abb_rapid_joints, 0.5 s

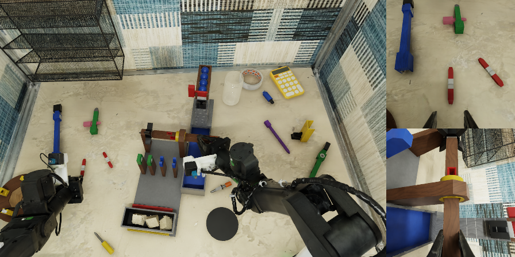R joints 27 99 31 53 -11 -77, 379 -81 110, 76 59 -26, 37 -7 93, 18. L joints 2 66 19 3 1 1, 297 310 51, 71 0 -70, -1 -100 0, 33. Camera 19 -46 827, 49 -2 -87, -5 -100 -1
T_ROB_R: MoveAbsJ [26.5,98.6,30.7,53.3,-11.1,-76.9], vmax, fine, tool0;
T_ROB_R: g_MoveTo 17.7;
T_ROB_L: MoveAbsJ [1.8,65.7,18.8,3.2,1.5,1.5], vmax, fine, tool0;
T_ROB_L: g_MoveTo 33.0;

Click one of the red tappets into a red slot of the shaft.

T_ROB_R: g_MoveTo 0.0;
T_ROB_L: MoveAbsJ [0.8,74.9,18.1,15.3,0.2,0.6], vmax, fine, tool0;
T_ROB_L: g_MoveTo 31.8;
